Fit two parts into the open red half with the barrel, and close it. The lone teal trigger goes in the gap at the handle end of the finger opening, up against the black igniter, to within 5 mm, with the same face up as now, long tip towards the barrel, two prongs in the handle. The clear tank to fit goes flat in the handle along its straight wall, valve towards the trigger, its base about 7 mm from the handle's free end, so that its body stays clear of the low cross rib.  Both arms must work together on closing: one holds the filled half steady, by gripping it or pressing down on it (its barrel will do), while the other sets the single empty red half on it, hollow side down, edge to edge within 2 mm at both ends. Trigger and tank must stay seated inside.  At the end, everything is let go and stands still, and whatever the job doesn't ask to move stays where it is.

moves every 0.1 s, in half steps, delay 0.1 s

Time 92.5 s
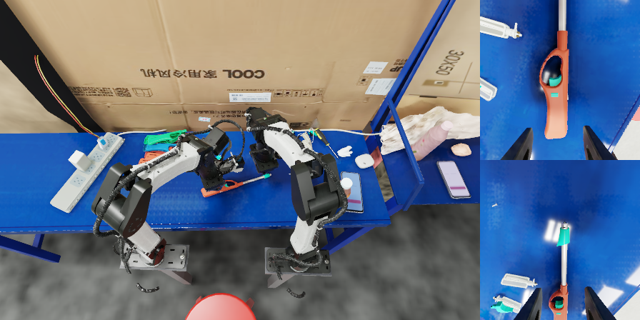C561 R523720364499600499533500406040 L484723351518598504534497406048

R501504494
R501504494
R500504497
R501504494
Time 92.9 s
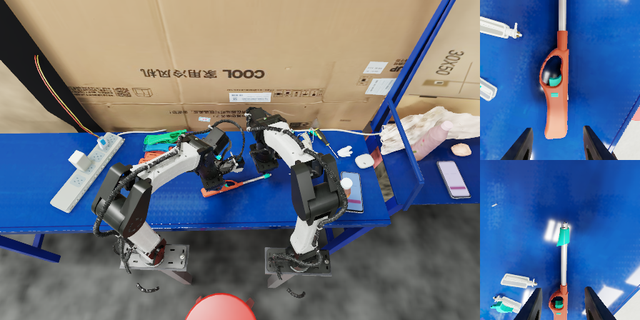C561 R523720364499600499533500406040 L484723351518598504534497406048

R499504496
R499504496
R500504497
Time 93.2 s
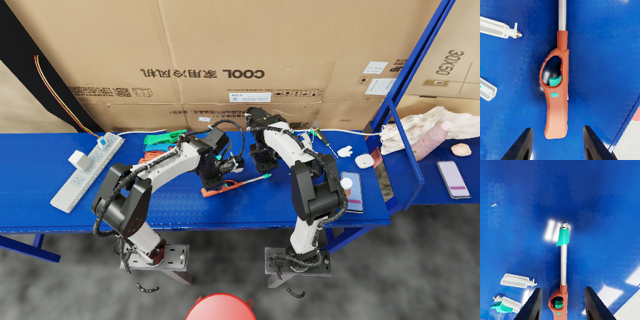C561 R523720364499600499533500406040 L484723351518598504534497406048

done
